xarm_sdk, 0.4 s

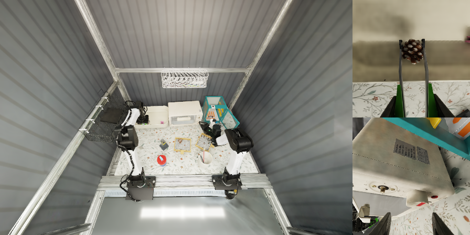R 447 -183 96, 86 47 -21, 2 -44 -90, 53. L 452 337 123, 22 1 -97, 6 -100 1, 41. Camera -115 49 882, 63 0 -77, -1 -100 -1
right.set_servo_cartesian([446.9, -182.8, 96.4, -103.1, -22.5, -56.0])
right.set_gripper_position(489)
left.set_servo_cartesian([451.8, 337.1, 122.6, 179.6, -12.9, 3.7])
left.set_gripper_position(379)

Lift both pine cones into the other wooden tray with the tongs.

right.set_servo_cartesian([446.9, -182.8, 96.3, -103.2, -22.5, -55.9])
right.set_gripper_position(497)
left.set_servo_cartesian([437.7, 294.1, 189.8, 179.6, -32.0, 1.4])
left.set_gripper_position(332)
